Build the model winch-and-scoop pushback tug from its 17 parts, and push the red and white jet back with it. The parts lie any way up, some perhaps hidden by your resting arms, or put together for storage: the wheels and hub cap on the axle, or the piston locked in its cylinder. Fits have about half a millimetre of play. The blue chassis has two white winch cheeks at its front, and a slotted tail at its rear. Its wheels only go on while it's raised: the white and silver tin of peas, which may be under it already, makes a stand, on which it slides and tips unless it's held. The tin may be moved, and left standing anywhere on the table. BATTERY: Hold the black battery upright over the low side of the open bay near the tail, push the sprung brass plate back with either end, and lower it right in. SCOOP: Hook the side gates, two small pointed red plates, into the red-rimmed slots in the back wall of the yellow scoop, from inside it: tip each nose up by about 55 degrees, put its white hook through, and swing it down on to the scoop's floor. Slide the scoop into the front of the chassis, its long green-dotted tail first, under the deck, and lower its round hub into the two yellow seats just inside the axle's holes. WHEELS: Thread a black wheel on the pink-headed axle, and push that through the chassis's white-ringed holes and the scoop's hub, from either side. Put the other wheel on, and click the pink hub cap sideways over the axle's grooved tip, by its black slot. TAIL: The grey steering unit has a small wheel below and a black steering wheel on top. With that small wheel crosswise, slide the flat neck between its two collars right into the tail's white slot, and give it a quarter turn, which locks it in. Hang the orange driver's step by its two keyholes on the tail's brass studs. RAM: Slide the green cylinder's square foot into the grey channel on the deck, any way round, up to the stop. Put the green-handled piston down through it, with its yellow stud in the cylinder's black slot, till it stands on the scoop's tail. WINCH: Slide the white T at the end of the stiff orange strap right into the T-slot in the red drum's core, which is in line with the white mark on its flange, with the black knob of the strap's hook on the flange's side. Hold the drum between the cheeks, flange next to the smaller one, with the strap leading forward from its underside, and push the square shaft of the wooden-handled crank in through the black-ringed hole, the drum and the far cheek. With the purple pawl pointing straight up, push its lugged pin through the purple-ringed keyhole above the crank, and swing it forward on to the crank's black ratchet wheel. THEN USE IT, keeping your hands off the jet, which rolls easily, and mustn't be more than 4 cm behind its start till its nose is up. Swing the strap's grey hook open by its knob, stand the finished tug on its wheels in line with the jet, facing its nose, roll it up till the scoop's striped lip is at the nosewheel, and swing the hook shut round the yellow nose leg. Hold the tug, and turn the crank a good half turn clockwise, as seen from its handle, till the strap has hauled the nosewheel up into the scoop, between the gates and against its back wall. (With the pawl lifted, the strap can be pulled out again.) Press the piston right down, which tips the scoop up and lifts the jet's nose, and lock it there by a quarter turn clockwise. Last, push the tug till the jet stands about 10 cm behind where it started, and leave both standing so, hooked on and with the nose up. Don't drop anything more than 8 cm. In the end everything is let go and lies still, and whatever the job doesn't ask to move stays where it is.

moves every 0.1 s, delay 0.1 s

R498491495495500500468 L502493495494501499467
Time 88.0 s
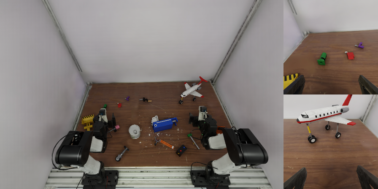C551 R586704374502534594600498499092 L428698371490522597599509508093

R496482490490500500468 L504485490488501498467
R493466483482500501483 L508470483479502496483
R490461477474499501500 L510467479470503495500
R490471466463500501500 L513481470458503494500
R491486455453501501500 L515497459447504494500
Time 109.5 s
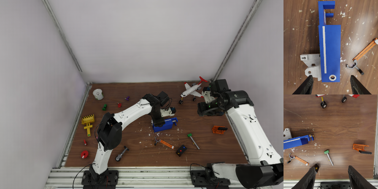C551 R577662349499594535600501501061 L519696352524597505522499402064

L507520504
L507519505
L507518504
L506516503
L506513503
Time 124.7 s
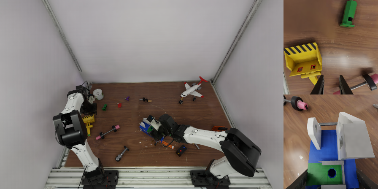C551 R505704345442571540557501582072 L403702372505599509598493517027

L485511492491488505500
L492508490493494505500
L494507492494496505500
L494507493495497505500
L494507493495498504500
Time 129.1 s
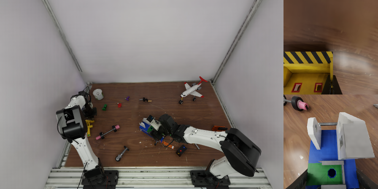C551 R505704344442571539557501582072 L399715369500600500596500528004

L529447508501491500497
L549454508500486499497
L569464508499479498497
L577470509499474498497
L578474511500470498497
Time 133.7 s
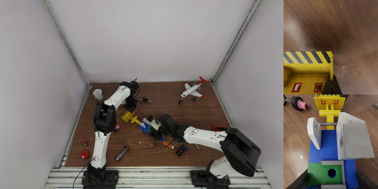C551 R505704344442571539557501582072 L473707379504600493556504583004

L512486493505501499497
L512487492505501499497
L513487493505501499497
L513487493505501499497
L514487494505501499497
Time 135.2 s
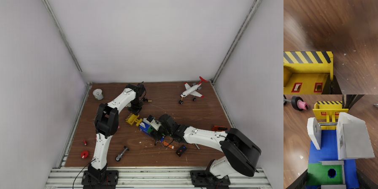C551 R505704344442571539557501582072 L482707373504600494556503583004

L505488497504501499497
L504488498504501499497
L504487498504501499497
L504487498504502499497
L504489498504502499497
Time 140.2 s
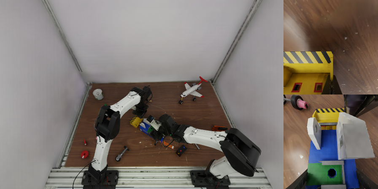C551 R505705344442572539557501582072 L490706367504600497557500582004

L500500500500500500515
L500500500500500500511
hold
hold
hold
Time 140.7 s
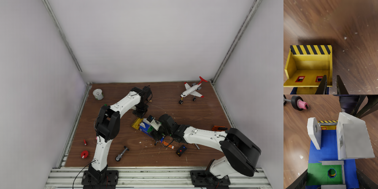C551 R505705344442571539557501582072 L490706368504600498557500582017

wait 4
R498501499500507500490 L499491500
R495502498500513500490 L499482500
R492504496500524500490 L493474498502504501500
R491505497499534501490 L487468497503509501500
R491506501499542501490 L472477489506519504521
R493503506500547501490 L460488483509527507521
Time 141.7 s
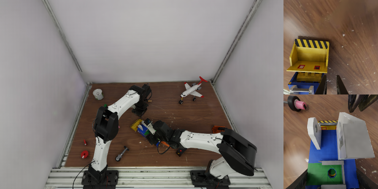C551 R500707339450573547570502572072 L489699366505600500560498580022

R498502508501550501490 L450500480511534509512
R503504506501552499490 L449505487514538509500
R510508504501550497490 L451506493516541508500
R515512503501546495490 L453507496518542508500
R524516503502536494490 L454506497518543508500
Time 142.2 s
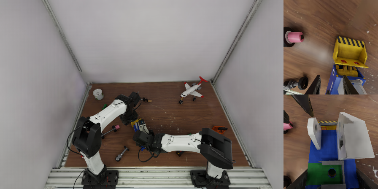C551 R489708337477574564597508525072 L467699351498599510589497546038

R529519504503527492490 L456505498519543509500
R531519504504518490490 L456504498519544509500
R526517505504512490490 L457504498519545510500
R521512505505508491490 L456503497518545510500
R519509504504506492490 L458503496518546510500
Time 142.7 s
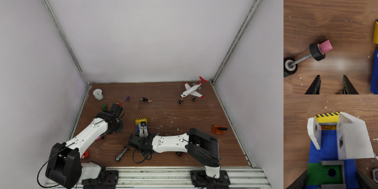C551 R491713337490574566600508506072 L448702343499596527600500504038

R519509504504505491490 L460503495517547510500
R519509503503504491490 L462503493517549509500
R519509503503504490490 L464502492516550509500
R519509503503504490490 L465502491517552509500
R519509503503504490490 L468502490517554509500
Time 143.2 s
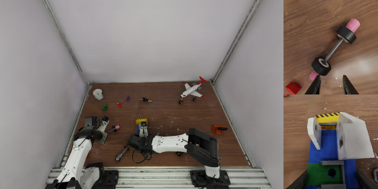C551 R491713338490574567599509504072 L425705333505590543590514459038

R519509503503503490490 L470503489518556509500
R518508502502503490490 L477502490517552508500
R516507500501502492490 L482502491516548506500
R513505499500501493490 L493498498514538504500
R510504498499501495490 L502491506513527503500
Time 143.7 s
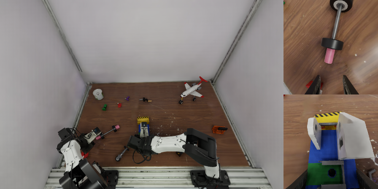C551 R494715339496571570600504501072 L412709326518587547567524429038

R507504498499500497490 L506487511511518503500
R504503499 L504489510508511501500
R502503499 L502490509506506499500
R501503499 L502491509506505498500
R501503498 L502494507504503498500
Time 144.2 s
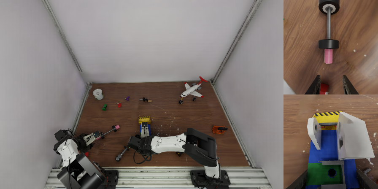C551 R495715339499571570600501501072 L412708327523584550552532421038

R501503498 L502498504502501498500
R501502499 L501500502
R500502499
R500502498
R499502498
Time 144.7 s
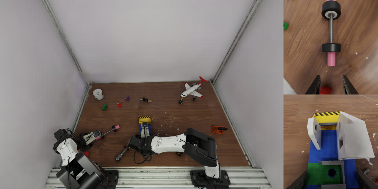C551 R496715339499571570600501501072 L413706329526582551551534421038

R499502498
R499502498
R500502499 L500502502496499498500
R500502500500500500490 L501505504493500495500
R500502500500500500521 L502509507487500492500
R500502500500500500521 L502513506482499490500
R499500501501500500514 L504516505479498490500
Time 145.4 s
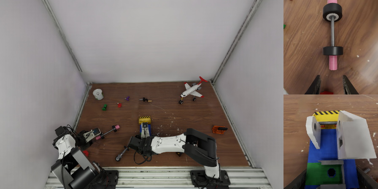C551 R496716338499572570600500501091 L414708332534583544551523417038

R497497502 L504518503478497490500
R497497502 L506519500481497492500
R498497503 L507519498484497494500
R498497503 L507517496489498497500
R498497503 L505514496493498499500
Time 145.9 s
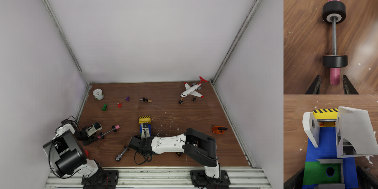C551 R496716338499572569600500501092 L416713336543585529553502415038

R498490496 L501509496496499501500
R498484491 L499508495497499502500
R498480487 L500507493496500501500
R497480490 L501507493496500501500
R497477492502501503500 L501507492496500501500
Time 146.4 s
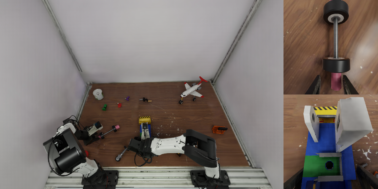C551 R497716335500572569600498502092 L416715337543585529554501416038

R498475493502502503500 L501507492496500501500
R498473493502502504500 L501506492496500501500
R496472493502501505500 L502505494497500500500
R498473494502501504500 L501503496
R498474494502501504500 L501502498
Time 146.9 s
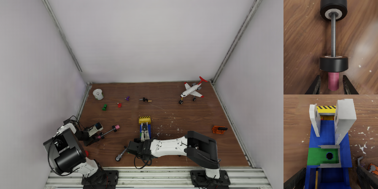C551 R497713332501573569600497501092 L416716335543587526554499416038

R497475494502501504500
R497477495502501504500
R497479497503501504500 L501500499500500500461
R497480499503501504500 L501500499500500500461
R497481500503501504500 L500499500500500500484
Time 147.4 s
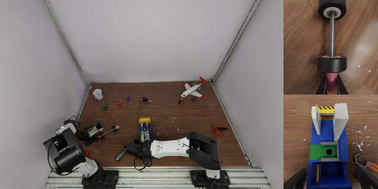C551 R497712330502573569600497501092 L416716335543587525554498416016

R497481500502500504500 L500499500500500500484
R496481500502500504500 L500499500500500500484
R496483500502500504500
R497490500502500503500
R500498500
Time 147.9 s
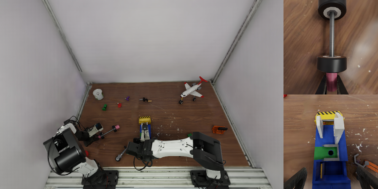C551 R496707330499571570600501501092 L417716335543587525554498416017

R501502500
R501503500
R501503500
R501503500
R501503500
R501503500
R501503500
R501502500
R501502500
hold
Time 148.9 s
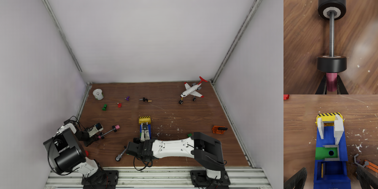C551 R496706330499571571600501501092 L417716335543587525554497416017

hold
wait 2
R502495506496504503460 L500491501
R503488512493508507460 L500482501
R505478521486514514465 L509470503502500501490
R505467528482518520485 L517462506505500501490
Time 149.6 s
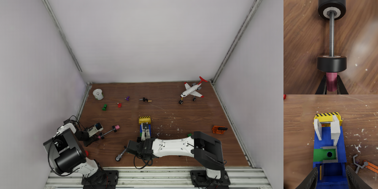C551 R497706333501574568600504494046 L417713334542587524554497416017

R505459529478520525492 L535461508507500500490
R505458526476520526500 L546464510509499499490
R506462522475520526500 L554467512510498499490
R506466520473520525500 L556471513510496498490
R506467518473519525500 L554473516510495498490
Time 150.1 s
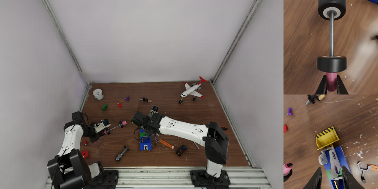C551 R500691349494585552589528464038 L433700337539587531549509413017

R505467517472519526500 L550473520512493499490
R504472516472519525500 L549472524513492500490
R503478515470518524500 L548470526514491500490
R500485510472515520500 L547468530516490500490
R499489505475512517500 L546462535518490500490
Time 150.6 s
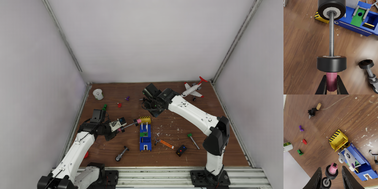C551 R504673365475591532558541430038 L458693337538586535544517412017

R497497495481506511500 L540459538520489499490
R495502490487502507500 L534460538520490498490
R494505488491499504500 L520469534516490497490
R494504492493499503500 L510475529513491496490
R495504494494499502500 L505477526512493495490
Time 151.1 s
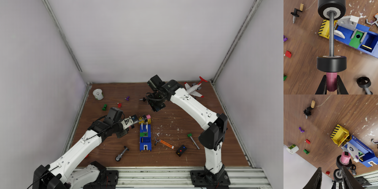C551 R505671365469592524550537422038 L469687341532584544545527415017

R495504495495499502500 L506478523511495495490
R495503498497499502500 L507478522511497494490
R497501499 L508478522511498494490
R498499500 L508479520511498494490
L507483516509499496490
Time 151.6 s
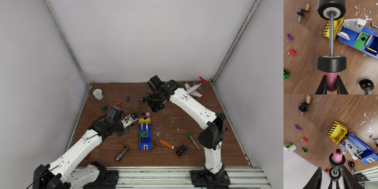C551 R503672363467593519550534420038 L469685344531582548549530418017

L505489512506499497490
L503493507504500498490
L502497504
hold
hold
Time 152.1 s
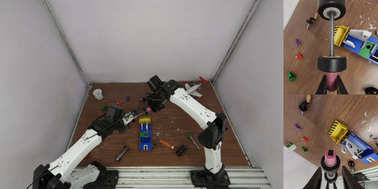C551 R503672363467592519550534421038 L471681347533577554551534421017

L500502499
L500502499
L500502499
L500502498
L500502498
L500502499
L500502499
L500502499
R499503504496500498500 L500502499
R497505507491500496500 L500502499
R497511505491500496500 L500502499
R501518497492500496500 L500502499
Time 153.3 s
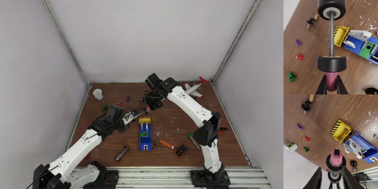C551 R500671367467593518550534420038 L471681348533577555551534421017

R506519489493499496500 L500501499
R503514492495499498500
R501510494497499499500
R498509496
R498510497
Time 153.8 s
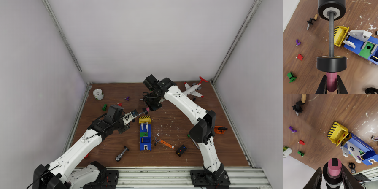C551 R501677366471595513551527418038 L471681348533577554551534421017

R498509498
R498506498
R499505497
R500503497
R500503496
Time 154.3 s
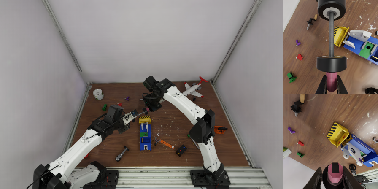C551 R501679367471595513551527418038 L471681348534577554551534421017

R500502496499500501463
R500502496499500501463
R500499498500500501479 L500501498
R500495499501500501479 L501498500
R501493500501500501479 L502497500
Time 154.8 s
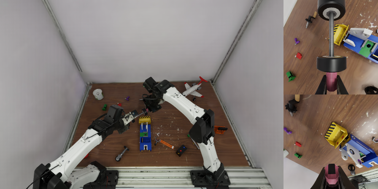C551 R500681366472595511551524418023 L470682347532578553551533421017

R501493500 L502497500
R501494500 L502497500
R500494499 L501497500
R500495500 L501498500
R500496500
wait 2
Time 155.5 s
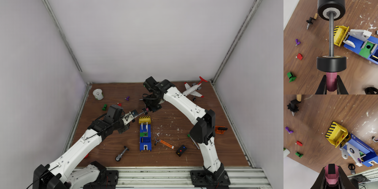C551 R501680366471595511551525418023 L471682347533577554551534421017

R500498500
R500497500
R500496499
R500495499
R500495498 L498502499
R499494497 L498503499
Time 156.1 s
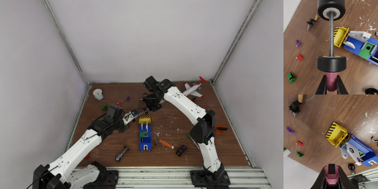C551 R501678366472595513551526418023 L471681348535576555551534421017

R499494497 L497504499
R499493497 L497505498
R498492496 L496506498498499502490
R498493495 L496506498498499502490
R498496496 L497504498
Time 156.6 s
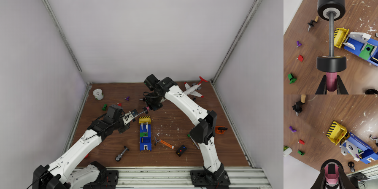C551 R501674366470594514551528418023 L471682347534577554551534420017

R499501495
R500504494497499498490 L501497503
R499507495497499498490 L501497503
R499510495496499498490 L501497503
R499510496497499498490 L501496503
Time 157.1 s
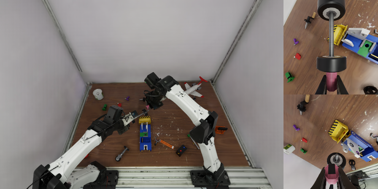C551 R502671366469594514550529419023 L470683346533578553550533420017

R498510496497499498490 L501496503
R498510496497500498490 L501496503
R499509496497500498490 L501496503
R499509497497500498490 L502496503
R500509499498500498490 L501496503
R500508500 L501496502
R500507500 L501497502
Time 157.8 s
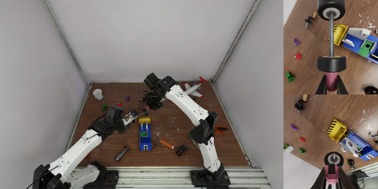C551 R501672364470594513551527418023 L470683347533578553550533420017

R500505500 L501497501
R500504500 L501497501
R500502501 L500498501
L500498501
hold
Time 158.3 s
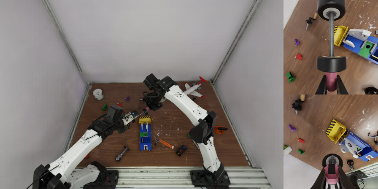C551 R501673364471595512551526418023 L471682347534577554551534421017

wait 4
R505499503
R510498506
R520503507499497499490
R529508507498493498490
R539521502497485497490
R543525496497478497490
R544528491498471498490
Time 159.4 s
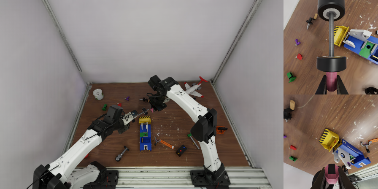C551 R514686365479598501559513420023 L470682347533577554551534421017

R541526492499467500490
R541528492500465500490
R541531493499464500490
R541532493499464500490
R541532494499465499490
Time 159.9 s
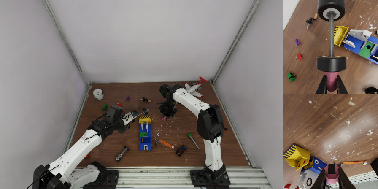C551 R530702361487598485582503443023 L470682347533577554551534421017

R535528495500469499490
R531524497500473499490
R519513501501481500490
R510505503502488501490
R505501503501493501490
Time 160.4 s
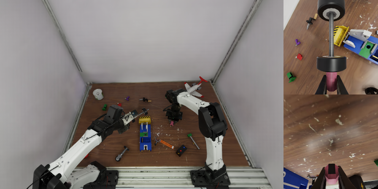C551 R542713358494598479595500470023 L470682347533577554551534421017

R503500501500496501490
R503499499
R503499499
R503499499
R503499499
